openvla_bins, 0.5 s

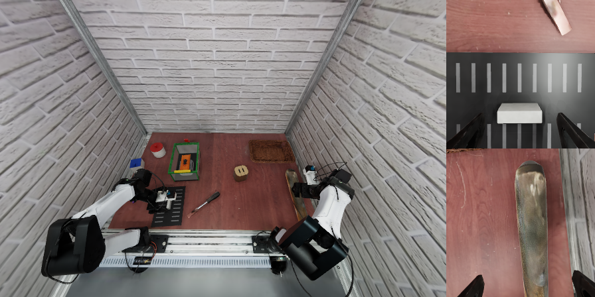R 406 212 693, 1 24 97, 100 6 -3, 95. L -307 296 742, 44 55 71, 7 77 -64, 81. Camera 810, 1 -62 -78

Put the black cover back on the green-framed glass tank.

128 128 128 128 128 128 254 128 134 135 128 128 128 218
